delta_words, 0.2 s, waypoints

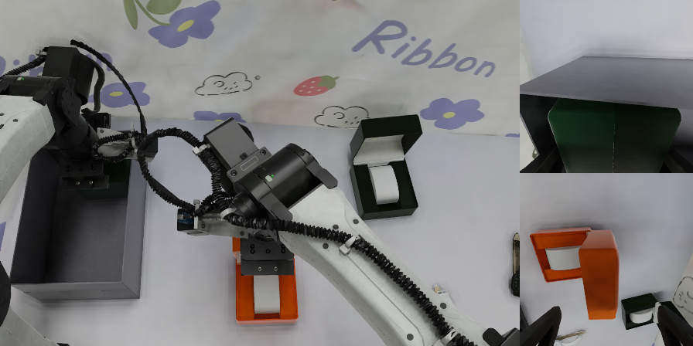R 8 646 231, -2 98 20, -1 -20 98, 89. L -274 720 377, -1 99 16, 6 16 -99, 78. Camera 826, 0 90 44, 100 0 0

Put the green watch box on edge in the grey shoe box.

R right 1 down 2 near 1 ccw 1 tipright 1 L left 2 down 10 near 3 tipnear 2 tipleft 1 close 22
